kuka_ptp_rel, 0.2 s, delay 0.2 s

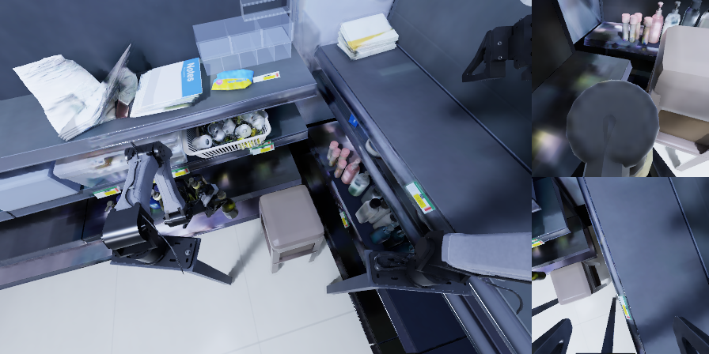R joints -13 76 99 -84 -5 -13, 277 -354 831, 48 -1 -88, 2 -100 2, 92. L joints 20 195 64 79 59 48, 285 262 223, 58 -71 -41, -78 -63 0, 36. Camera -84 -1 1078, 49 8 -87, 8 -100 -5

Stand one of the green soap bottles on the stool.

L: PTP_REL {A1 -2.05, A2 -0.30, A3 2.99, A4 0.55, A5 -2.88, A6 -3.97}
L: GRIP(0.0)
